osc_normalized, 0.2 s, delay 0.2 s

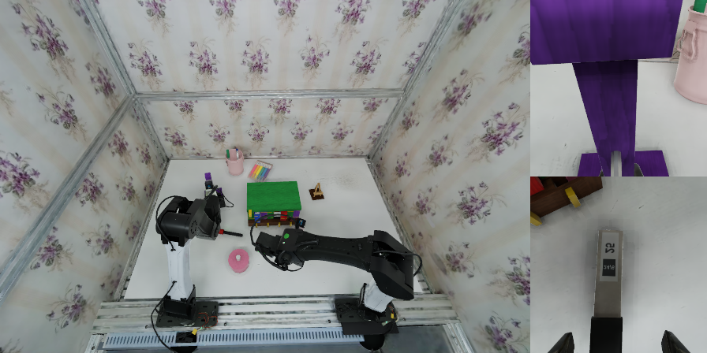R 190 -65 83, 41 -22 -89, -43 -90 2, 66. L 489 280 53, 95 21 -22, 21 -98 -2, 15. Camera -118 48 884, 64 -2 -77, -2 -100 0

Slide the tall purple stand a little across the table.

[0.000, 0.000, 0.000, 0.000, 0.000, 0.000, -0.35, -0.003, 0.012, -0.033, -0.007, 0.012, -0.019, 1.00]
